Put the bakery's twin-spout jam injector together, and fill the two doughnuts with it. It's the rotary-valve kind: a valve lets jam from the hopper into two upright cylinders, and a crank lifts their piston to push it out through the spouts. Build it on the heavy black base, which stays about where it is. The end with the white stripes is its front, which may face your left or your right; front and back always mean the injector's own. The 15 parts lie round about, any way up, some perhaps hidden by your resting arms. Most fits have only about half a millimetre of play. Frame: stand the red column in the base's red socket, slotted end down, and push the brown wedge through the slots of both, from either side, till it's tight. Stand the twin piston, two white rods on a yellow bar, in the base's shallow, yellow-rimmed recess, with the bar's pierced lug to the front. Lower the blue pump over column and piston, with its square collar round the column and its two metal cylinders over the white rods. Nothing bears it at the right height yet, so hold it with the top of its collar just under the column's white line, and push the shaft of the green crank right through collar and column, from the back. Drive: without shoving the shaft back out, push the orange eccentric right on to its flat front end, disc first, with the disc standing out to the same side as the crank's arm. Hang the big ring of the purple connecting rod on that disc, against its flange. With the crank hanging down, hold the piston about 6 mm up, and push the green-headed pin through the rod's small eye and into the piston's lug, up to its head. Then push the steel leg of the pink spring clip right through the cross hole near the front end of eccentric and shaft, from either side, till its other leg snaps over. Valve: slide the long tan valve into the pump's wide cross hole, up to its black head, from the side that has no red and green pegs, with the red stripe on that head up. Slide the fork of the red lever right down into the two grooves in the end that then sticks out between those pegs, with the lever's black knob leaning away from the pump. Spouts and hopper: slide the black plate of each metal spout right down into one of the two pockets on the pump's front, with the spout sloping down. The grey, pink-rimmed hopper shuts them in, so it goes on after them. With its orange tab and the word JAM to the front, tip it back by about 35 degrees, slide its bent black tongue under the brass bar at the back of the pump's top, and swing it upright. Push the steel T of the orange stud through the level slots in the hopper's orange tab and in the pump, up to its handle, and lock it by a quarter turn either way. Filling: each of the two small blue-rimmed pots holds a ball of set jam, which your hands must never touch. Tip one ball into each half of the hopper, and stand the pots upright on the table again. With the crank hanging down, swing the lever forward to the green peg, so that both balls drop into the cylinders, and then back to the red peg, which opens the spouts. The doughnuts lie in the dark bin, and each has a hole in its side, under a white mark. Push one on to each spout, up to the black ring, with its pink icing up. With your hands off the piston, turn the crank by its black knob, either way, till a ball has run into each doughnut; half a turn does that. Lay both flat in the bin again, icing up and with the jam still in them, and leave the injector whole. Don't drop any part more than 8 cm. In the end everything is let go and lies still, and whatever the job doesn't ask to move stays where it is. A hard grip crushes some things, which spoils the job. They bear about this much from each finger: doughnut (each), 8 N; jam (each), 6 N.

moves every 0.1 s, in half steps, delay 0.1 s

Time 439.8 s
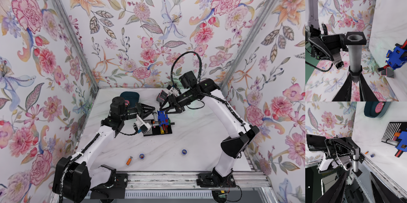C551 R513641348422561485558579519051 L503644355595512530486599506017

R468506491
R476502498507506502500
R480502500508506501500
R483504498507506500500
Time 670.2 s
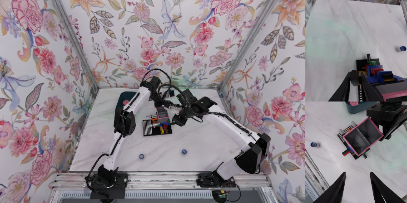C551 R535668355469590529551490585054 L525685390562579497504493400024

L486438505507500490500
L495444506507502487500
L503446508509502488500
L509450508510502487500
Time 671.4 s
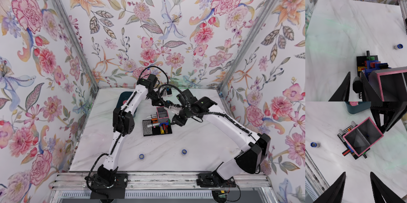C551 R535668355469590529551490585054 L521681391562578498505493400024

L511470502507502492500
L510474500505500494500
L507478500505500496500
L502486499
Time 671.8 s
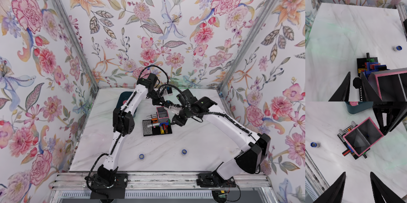C551 R535668355469590529551490585054 L523679392565576498504495400024

L499490498
L499494498
L499496498
hold
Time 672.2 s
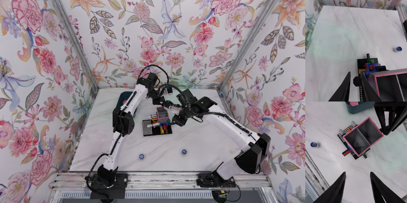C551 R535668355469590529551490585054 L523678392565576499504496400024

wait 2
L498502497
L498504497
L498504497
L496504498
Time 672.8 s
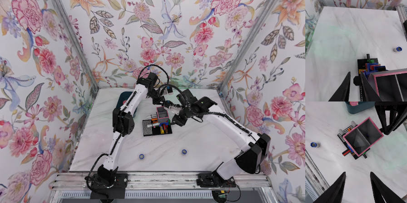C551 R535668355469590529551490585054 L523677392565576500504496400024

L497506500
L497508500
L499508498
L498512497
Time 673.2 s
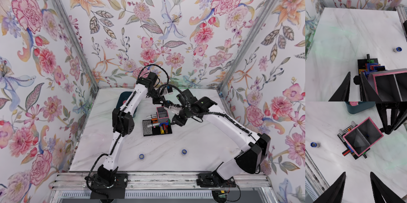C551 R535668355469590529551490585054 L523676392566575500504497400024

L499512498
L499504496498500501500
L501496494500500500500
L501496494
L501496494
L488498494500498497500
L480498493500494493500
L482496493501496494500
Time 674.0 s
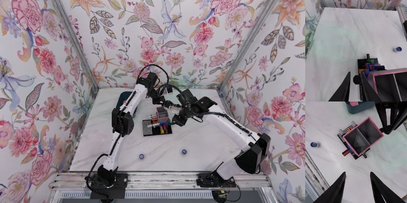C551 R535668355469590529551490585054 L522677390565576500505496400024

L482490503504494489500
L488492507506496488500
L486502498500496490500
L490500500499498488500
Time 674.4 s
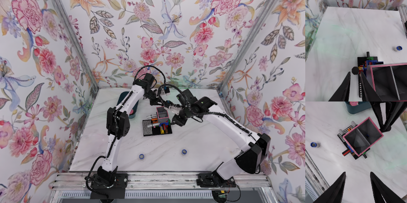C551 R535668355469590529551490585054 L518677390566575504508498400024

L492498499500498487500
L491498494499498488500
L491498492499498488500
L496494495499500488482
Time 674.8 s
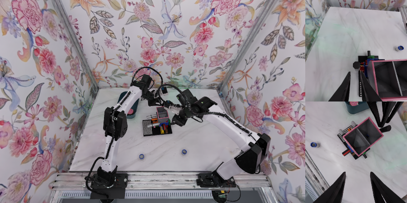C551 R535668355469590529551490585054 L515677391568573506511499401024

L501494494500502490482
L505496496498502491492
L504498492497502492500
L506498491495502494500
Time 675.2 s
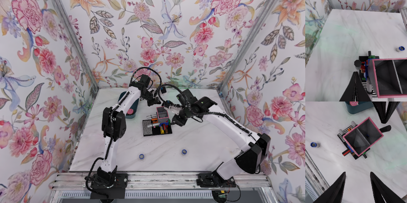C551 R535668355469590529551490585054 L515677391569572508511500401001

L504500489495502494500
L504498492496502495500
L501500494
hold
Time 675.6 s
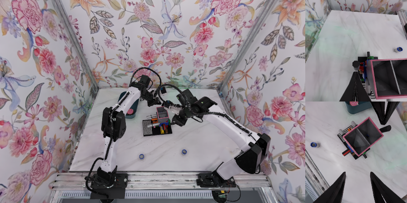C551 R535668355469590529551490585054 L515677390571570506510498401001

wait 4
L509504498500502503500
L519506498499502506500
L527508499
L530510503
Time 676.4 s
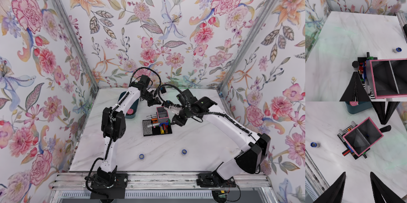C551 R535668355469590529551490585054 L516675390572569506510499401001

L532522503498500507500
L529534505496498508500
L522540509494498509500
L521544514496498508500
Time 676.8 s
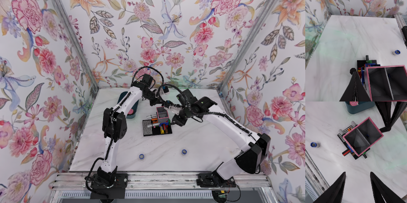C551 R535668355469590529551490585054 L520673389572569506509499400001

L522544516496498508500
L521546514496498508500
L523548513496498508500
L521550514496498508500
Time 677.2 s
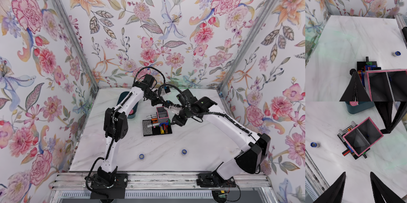C551 R535668355469590529551490585054 L522674389572569506509499400001

L519546515498498507500
L518546514498498507500
L515542513499498508500
L513542513499498508500
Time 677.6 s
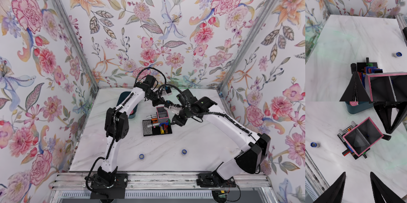C551 R535668355469590529551490585054 L523675389572569506510499400001

L511542512496500508500
L508542511496500508500
L508540511496500508500
L507540510496500508500
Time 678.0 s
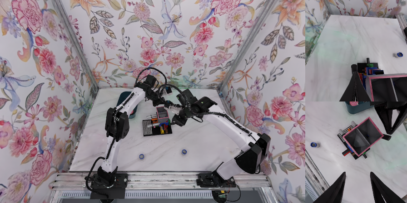C551 R535668355469590529551490585054 L524676390572569506510499400001

L506534505498500507500
L503522500
L500506500
hold
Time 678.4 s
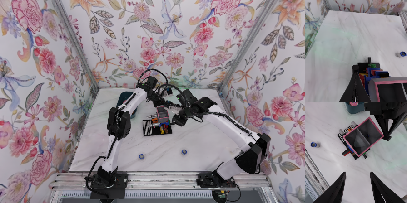C551 R535668355469590529551490585054 L525680391570571505510498401001

hold
L487490500
L474480502
L464470499
L460462498
L455458497
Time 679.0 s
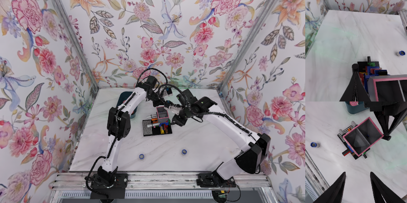C551 R535668355469590529551490585054 L522679391569572505510497401001

L455452494
L455446494500496497500
L454440492499492498500
L450440498496484501540
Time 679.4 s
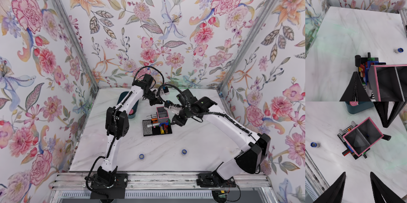C551 R535668355469590529551490585054 L517678391567574504512495401001

L447436503494476502540
L442442506492468506540
L438450507489462508529
L434454510487456510520
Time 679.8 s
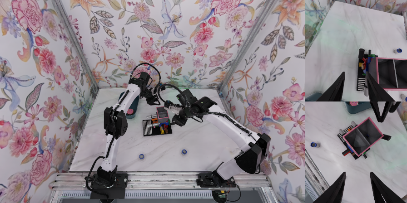C551 R535668355469590529551490585054 L510675393563577508524491403063

L431456512487454510506
L428458515487450510500
L426460519487448510500
L425464520489446508500
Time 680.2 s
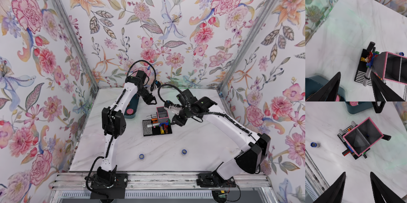C551 R535668355469590529551490585054 L501675396555582514545485412068

L425468520489446508500
L425478520487444510500
L425480520487444510500
L425486524489444508500
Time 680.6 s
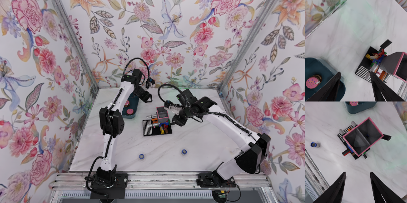C551 R535668355469590529551490585054 L492675400545587521566483427068

L424498525489444508500
L422510527487442510500
L423518528487442510500
L423528528487442510500
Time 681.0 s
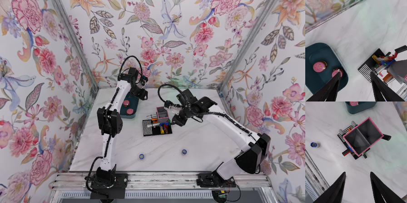C551 R535668355469590529551490585054 L482676404534590527584484447068

L423536531484442509500
L421544532487442510500
L420546533487442510500
L419550532490440510500
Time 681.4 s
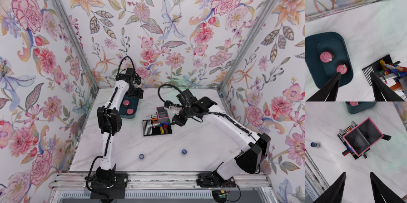C551 R535668355469590529551490585054 L473682408522593528595486472068

L418552535490440510500
L418554537493440510500
L418556537496442511500
L438536527499456508500
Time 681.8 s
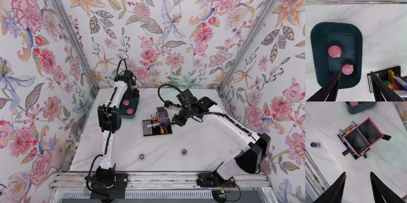C551 R535668355469590529551490585054 L463691412510596526599490499068

L444530525502460509500
L447530523500464507500
L449534522500464507500
L452532519500470507500
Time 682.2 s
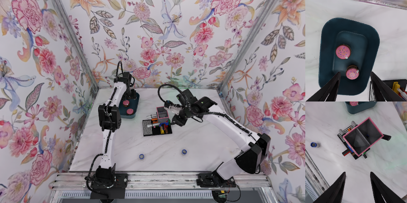C551 R535668355469590529551490585054 L457696414503597525599494515068

L455524517502472506500
L461518515504476505500
L464516512502480506500
L464522509501482504500
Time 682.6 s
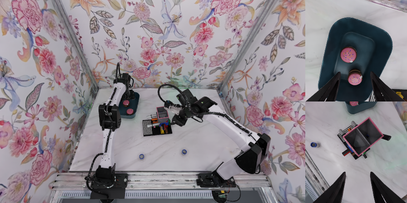C551 R535668355469590529551490585054 L454699416498596526597495524068

L465526507498484504500
L466524508498484504500
L466522505499484506500
L472518506501486504500
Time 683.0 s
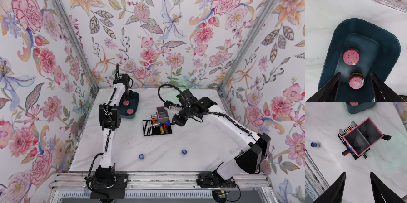C551 R535668355469590529551490585054 L451702416496597525596497529068

L476508505501488504500
L477506503500490503500
L478506501500492503500
L478504501500492503500
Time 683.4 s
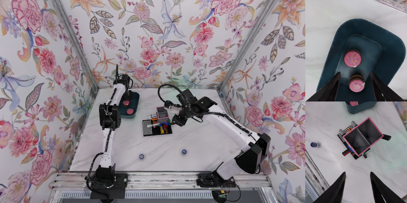C551 R535668355469590529551490585054 L451703417495597525595497531068

L480502500500494503500
L483502501
L488502501
L496502501
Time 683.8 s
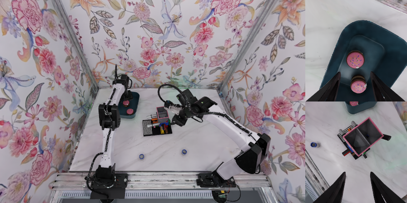C551 R535668355469590529551490585054 L448703417493597525594498534068

hold
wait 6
L501520504
L498536511
L498536511
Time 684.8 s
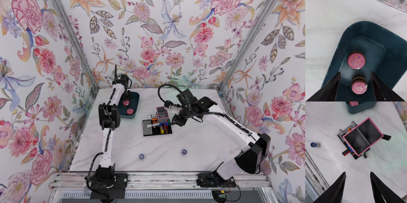C551 R535668355469590529551490585055 L448704418492597525594499534068

L498542514
L498540514
L498538514
L497538510
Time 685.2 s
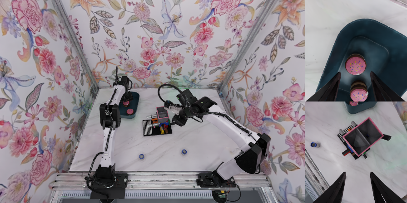C551 R535668355469590529551490585055 L448709419492597525594499534069

L496534508
L495532506
L496530508
L495530506
